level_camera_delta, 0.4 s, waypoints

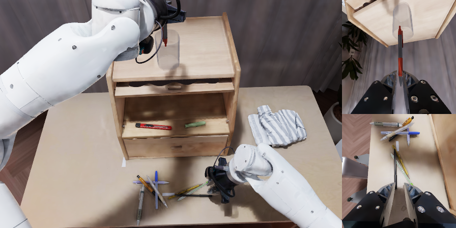R 114 928 351, -42 91 1, 2 0 100, 21. L -27 382 597, 27 42 87, -96 1 29, 8. Camera 983, -2 81 58, 100 3 0

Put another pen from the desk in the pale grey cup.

R499500499500500500499 L503491525506501499492
